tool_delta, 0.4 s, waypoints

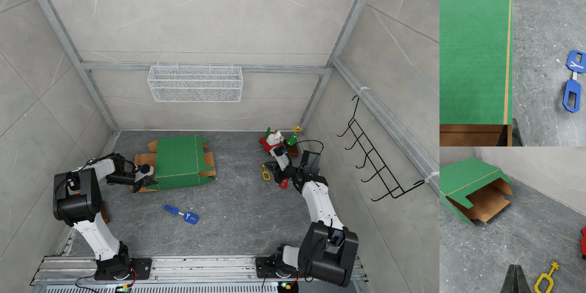R 217 675 474, -65 43 63, 70 0 72, 0. L -281 791 449, 84 53 14, 14 3 -99, 2. Camera 876, 2 76 65, 100 -2 0

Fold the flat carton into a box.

R499500500500500500500 L500524505491499491498
